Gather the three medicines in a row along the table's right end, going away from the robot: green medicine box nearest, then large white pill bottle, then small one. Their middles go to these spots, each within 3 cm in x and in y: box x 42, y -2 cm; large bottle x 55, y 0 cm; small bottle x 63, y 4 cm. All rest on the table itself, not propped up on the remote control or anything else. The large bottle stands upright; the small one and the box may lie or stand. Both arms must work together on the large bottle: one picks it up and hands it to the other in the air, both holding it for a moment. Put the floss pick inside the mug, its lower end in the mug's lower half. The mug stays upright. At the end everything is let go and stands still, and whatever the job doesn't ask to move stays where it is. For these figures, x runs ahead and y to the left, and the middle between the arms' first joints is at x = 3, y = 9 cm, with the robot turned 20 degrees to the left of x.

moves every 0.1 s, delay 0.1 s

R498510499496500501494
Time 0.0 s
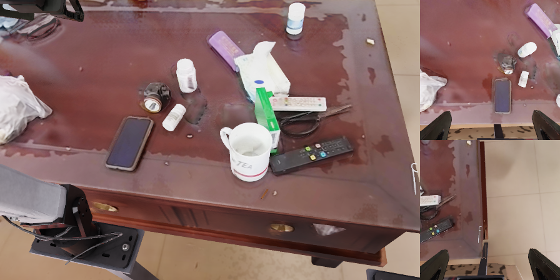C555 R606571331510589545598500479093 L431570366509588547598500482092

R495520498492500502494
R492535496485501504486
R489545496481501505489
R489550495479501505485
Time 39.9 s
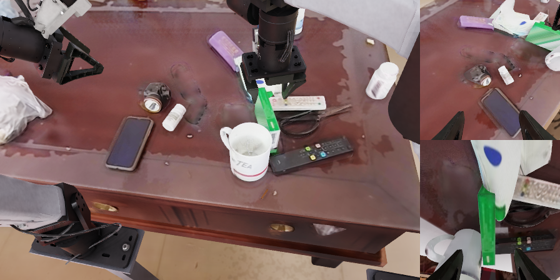C555 R522619356500600501599500513060 L440591362557571542559500419063

R502530490497498498500
R502520491498499498500
R503516493
R503514495
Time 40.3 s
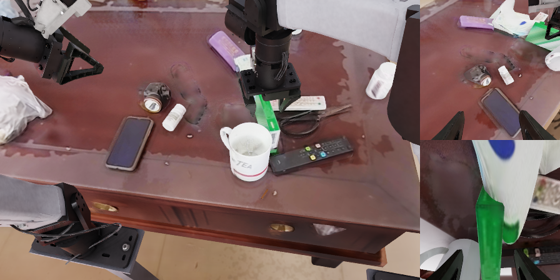C555 R521628355501600499599500514060 L440591362557571542559500419063

R504513494
R504511494
R504510495
R504509495
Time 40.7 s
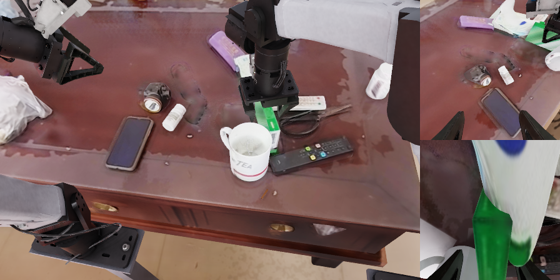C555 R521633355501600499599500514060 L440591362557571542559500419063

R504501495
R504494495
R503494495
R502494497
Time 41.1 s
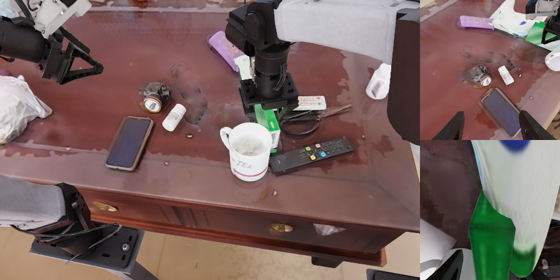C555 R521633354501600499599499514060 L440591362557571542559500419063

R501494499
R501494499
R501494499
R501494499
R501494499
R501494499
R501494499
R501494500
R500494500
R500494501
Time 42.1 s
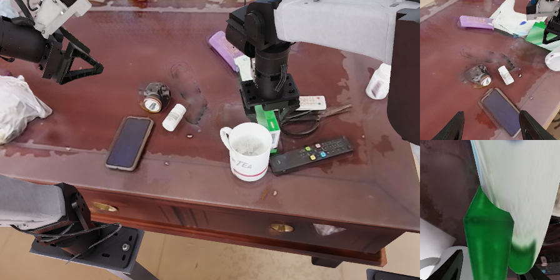C555 R522633354502600498599499515060 L440591362557571542559500419063

R500494501
R500494501501500501460
R499494501501500501460
R499494501501500501462
R500494501501500501479
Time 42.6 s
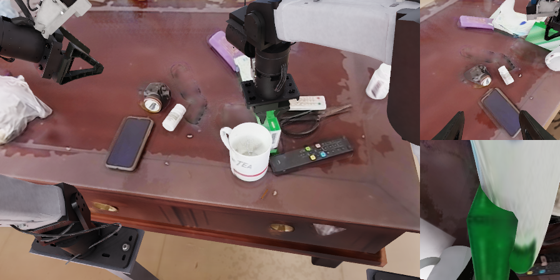C555 R522633354502600497599499515014 L440591362557571542559500419063

R499494502502500501487
R499494502502500501487
R500494501501500501487
R499484503502500502490
R497475505504500503490
R498458504505500503490
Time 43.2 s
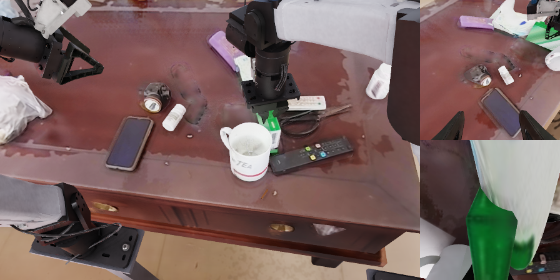C555 R522632353502600497599498515014 L440591362557571542559500419063

R500445500505500503490
R504431494508500505490
R507422489511500508490
R519435489510501507490
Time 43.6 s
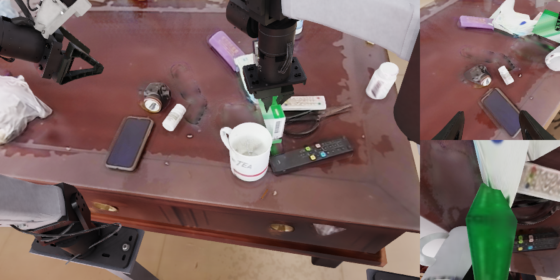C555 R523619351502600498599499515014 L440591362557571542559500419063

R530453493508502505490
R539473495503502502490
R549492495498503499490
R550501497497502498490
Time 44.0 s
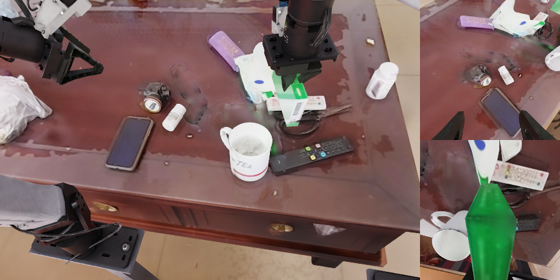C555 R533603349497600505599502512014 L440591362557571542559500419063

R549502497497501498490
R537499497
R537500497499500500490
R540502496498500499490
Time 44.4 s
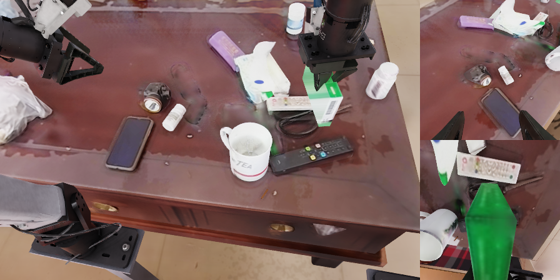C555 R546605348500600501600500509014 L440591362557571542559500419063

R547505498498501499490
R537503499
R536507498
R537510497501499500490
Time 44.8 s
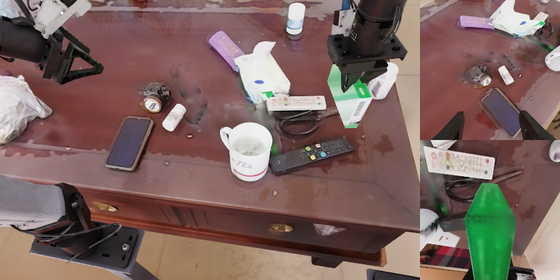C555 R557607349501600498600500506014 L440591362557571542559500419063

R543513496
R535510496
R532514496
R532519496
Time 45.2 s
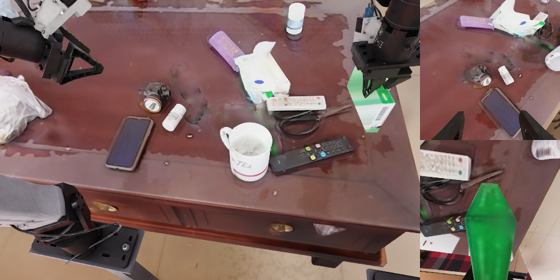C555 R569613349500600498600500505014 L440591362557571542559500419063

R537524495
R530530494
R520531494
R512527493
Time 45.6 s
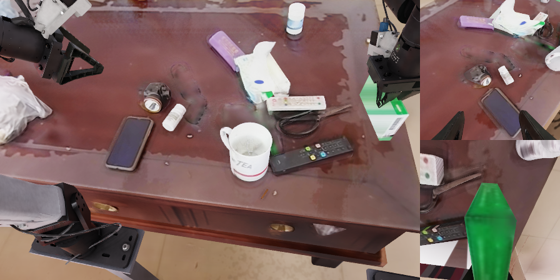C555 R577622350500600499600500505013 L440591362557571542559500419063

R508524493
R507522494
R506521493
R506515493
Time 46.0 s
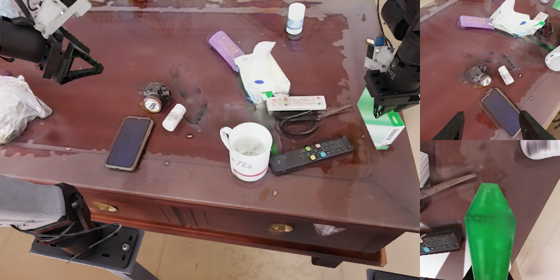C555 R578629349500600501600500507013 L440591362557571542559500419063

R506514493
R506515495
R506516494497500500490
R506515493496500499490
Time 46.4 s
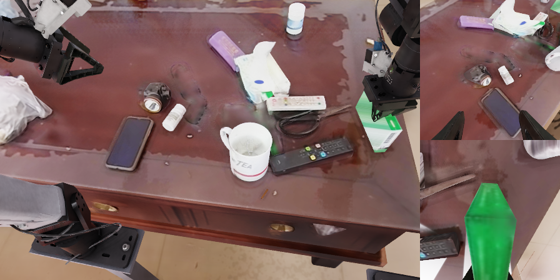C555 R578631349500600501600500507013 L440591362557571542559500419063

R506509493496501499490
R506502494497501500490
R506501494
R506502496
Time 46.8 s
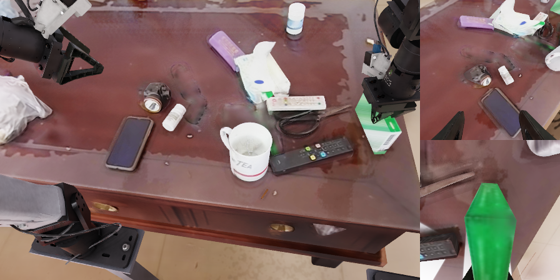C555 R578632348500600499600500507013 L440591362557571542559500419063

R506502498
R506502498
R506502498
R506502498
R504502498
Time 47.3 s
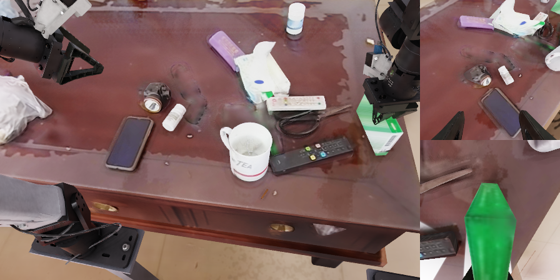C555 R579632348500600499600500507013 L440591362557571542559500419063

R502502498
R501501498
R501502498
R501502498
R500502498
R500501498
R501502498
R500502498
R500501498
R500502498
R500502498499500500535
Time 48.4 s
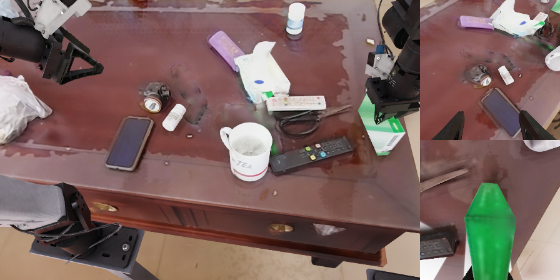C555 R579632348500600499600500506013 L440591362557571542559500419063

R500502498499500500535
R500501498499500500523
R501502498
R500501498
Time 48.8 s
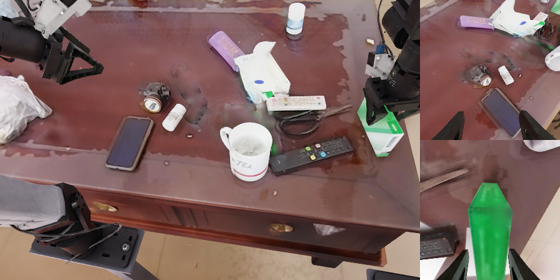C555 R579632348500600499600500506047 L440591362557571542559500419063

R500502498
R501487496
R501473494
R493452498503497500500
R485435505509495501500
R465435511514490504500
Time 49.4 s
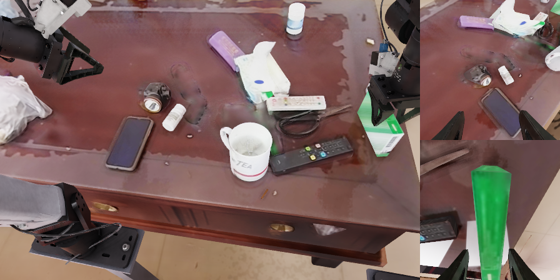C555 R579625344500600492600500507047 L440591362557571542559500419063

R446445515516485506500
R434456513514482508500
R432460510511481509500
R431462510512482509500
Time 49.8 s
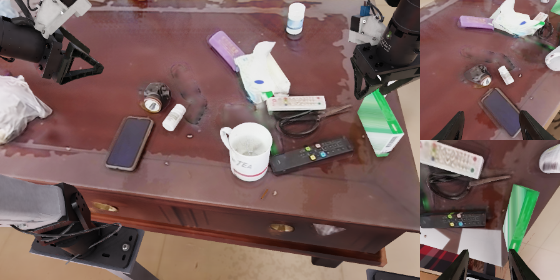C555 R561607349495600507597503526047 L440591362557571542559500419063

R429465510512481509500
R426477509511480509506
R425487511510480509506
R425500511510479509509
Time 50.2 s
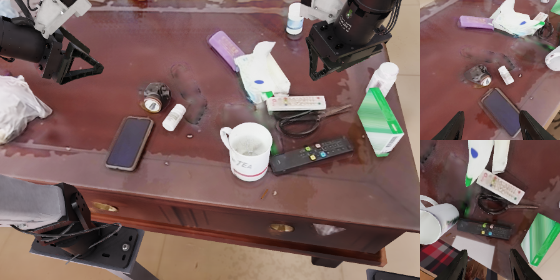C555 R538597352483597519588506547052 L440591362557571542559500419063

R425508510510479508506
R427517507509479508511
R429525505508479507509
R434535502507479506513
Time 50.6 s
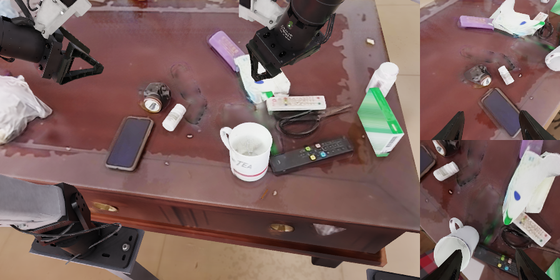C555 R517600357470591527577506564064 L440591362557571542559500419063

R438546498505480504509
R440553496504480503513
R441554496504480502509
R444553496504481502511
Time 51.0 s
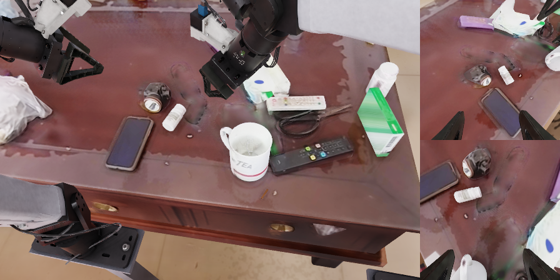C555 R495611361457585531562503578081 L440591362557571542559500419063

R447551496504482502508
R459544496502487501505
R469536496500491500500
R480518498500495501500
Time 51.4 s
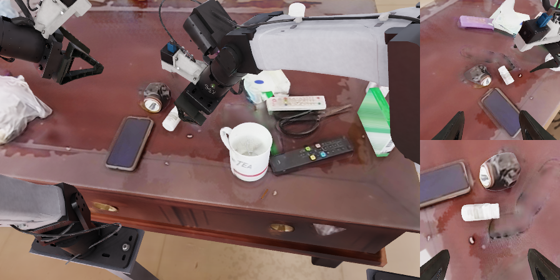C555 R480629362452584527549500587091 L440591362557571542559500419063

R485503499501496502500
R487495499502497503500
R487494499501497503500
R488496498501497502500
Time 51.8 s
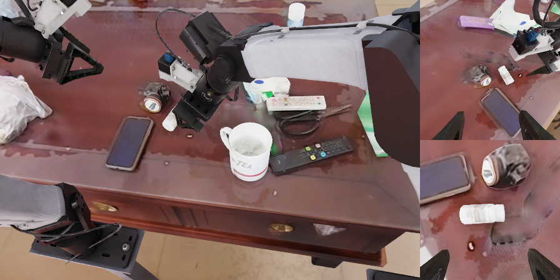C555 R479630362452583526548500588091 L440591362557571542559500419063

R489496497501497502500
R490499496
R490499496
R490499496
R490499496
R490499496
R490499496
R491500497
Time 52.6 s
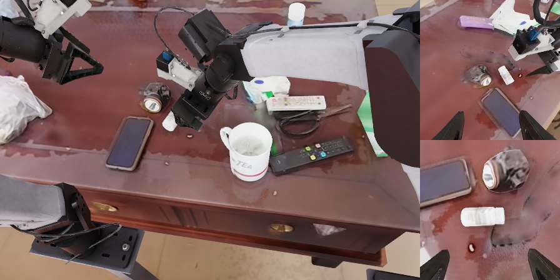C555 R478629362450583527547500588091 L440591362557571542559500419063

R495501498
R498502499
hold
hold
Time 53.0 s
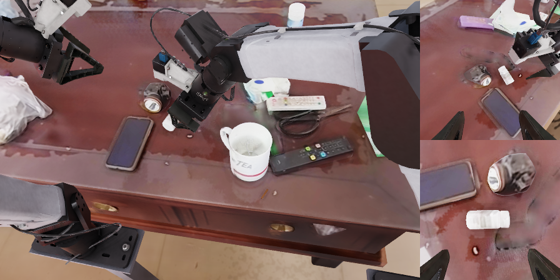C555 R477629362450583526546500589091 L440591362557571542559500419063

R493508503
R487516506
R482526508
R481529508
R484523507499500500500
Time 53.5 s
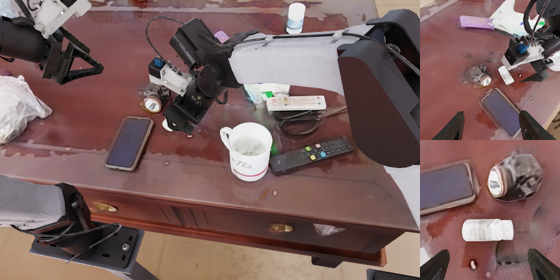C555 R472635364449582526545500589091 L440591362557571542559500419063

R487517507
R489511507
R490510506
R492510504
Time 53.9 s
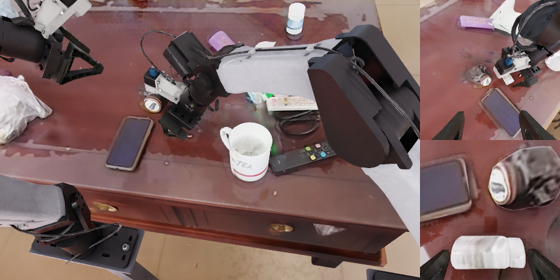C555 R468642366449583525544500590091 L440591362557571542559500419063

R493510504
R494509503
R497510502
R502506499
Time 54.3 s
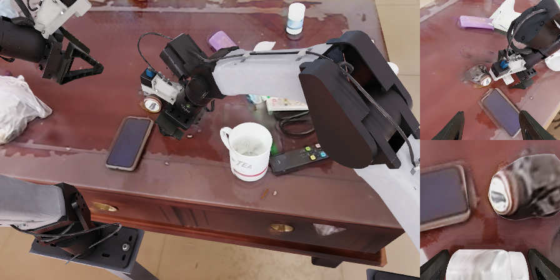C555 R465643367448581525544500590091 L440591362557571542559500419063

R506502497
R506503497
R506503497
R506503497
R506503496
R506503497
R506503497
R506503497
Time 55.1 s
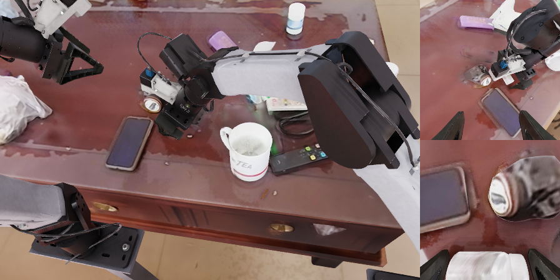C555 R465643367448581525544500590091 L440591362557571542559500419063

R506503497
R506503496
R506503497
R505503497
R505503498
R505503498
